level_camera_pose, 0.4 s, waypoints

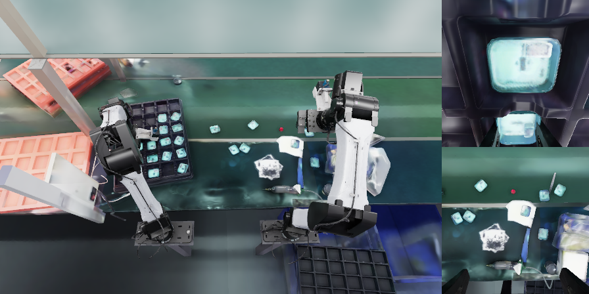R 302 624 431, -1 90 44, 100 1 1, 95. L -354 890 497, -1 100 0, 20 0 -98, 37. Camera 929, 1 87 49, 100 -1 0
R575656358499590544600501501095 L411723374499600500520500402037

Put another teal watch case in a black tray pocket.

L412720373500600499520499402052
